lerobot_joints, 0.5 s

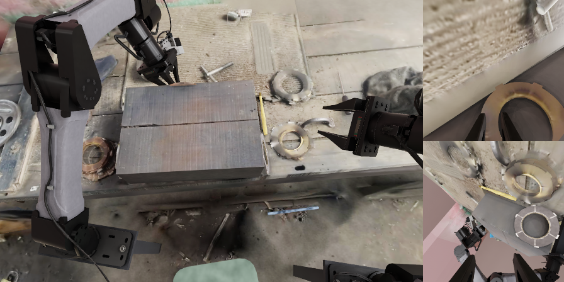R joints 6 69 43 -24 -37 100, 293 -173 152, 43 66 -62, -85 6 -53, 46. L joints -5 143 126 -87 30 5, 415 191 49, -28 -46 -84, -3 -87 49, 19. Camera 24 2 597, 40 11 -91, 14 -99 -5
{"right_j1.pos": 6.0, "right_j2.pos": 69.5, "right_j3.pos": 42.9, "right_j4.pos": -24.0, "right_j5.pos": -36.7, "right_j6.pos": 100.0, "right_grip.pos": 50, "left_j1.pos": -5.0, "left_j2.pos": 143.1, "left_j3.pos": 125.8, "left_j4.pos": -87.4, "left_j5.pos": 29.8, "left_j6.pos": 4.9, "left_grip.pos": 20}

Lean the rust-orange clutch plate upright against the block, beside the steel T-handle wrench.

{"right_j1.pos": 6.0, "right_j2.pos": 69.5, "right_j3.pos": 42.9, "right_j4.pos": -24.0, "right_j5.pos": -36.7, "right_j6.pos": 100.0, "right_grip.pos": 50, "left_j1.pos": -4.9, "left_j2.pos": 143.1, "left_j3.pos": 125.7, "left_j4.pos": -87.6, "left_j5.pos": 29.8, "left_j6.pos": 5.1, "left_grip.pos": 51}
